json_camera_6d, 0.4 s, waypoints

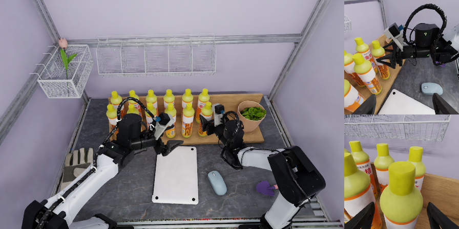R 166 -1 910, -39 -65 66, 92 -31 24, 74. L 13 74 734, 87 -12 47, 42 70 -58, 77. Camera 898, 0 -64 -77
{"right": {"position": [0.166, -0.001, 0.910], "rotation": [-0.046, -0.698, -0.715, 0.919, -0.309, 0.243], "gripper": 0.074}, "left": {"position": [0.013, 0.074, 0.734], "rotation": [0.259, -0.706, -0.659, 0.415, 0.697, -0.584], "gripper": 0.077}}

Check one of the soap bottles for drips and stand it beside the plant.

{"right": {"position": [0.156, -0.012, 0.929], "rotation": [-0.053, -0.718, -0.694, 0.920, -0.305, 0.245], "gripper": 0.073}, "left": {"position": [0.013, 0.074, 0.734], "rotation": [0.259, -0.706, -0.659, 0.415, 0.697, -0.584], "gripper": 0.076}}
